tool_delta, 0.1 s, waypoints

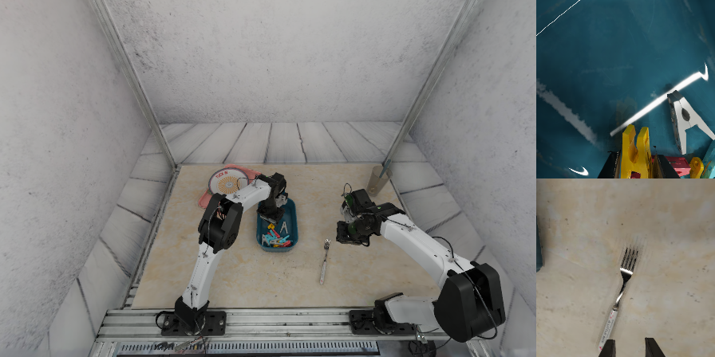R 259 753 381, -20 96 20, 98 21 0, 22. L 17 843 504, 15 99 -6, 82 -16 -56, 21. Camera 879, -1 74 67, 100 1 0

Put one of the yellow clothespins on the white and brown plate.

R499500500498501501501 L501503441501501500490
